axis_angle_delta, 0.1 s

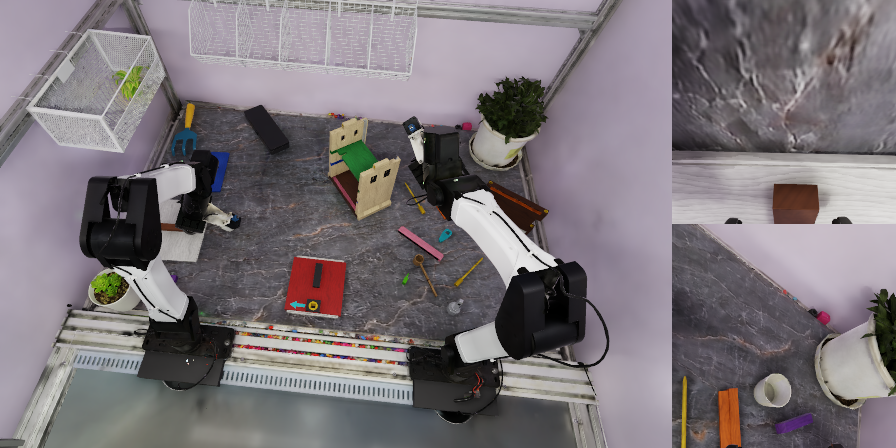R 433 -221 231, 85 -11 -52, 26 -77 59, 36. L 291 382 31, 1 39 -92, -100 -3 -2, 37. Camera -160 -30 888, 50 3 -87, 10 -100 2

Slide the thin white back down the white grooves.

right position: 0.0 0.0 0.0; rotation: -0.26 0.96 -0.02 0.1; gripper: 3.6
left position: -0.3 0.0 -1.0; rotation: 0.01 0.94 -0.34 1.0; gripper: 3.8
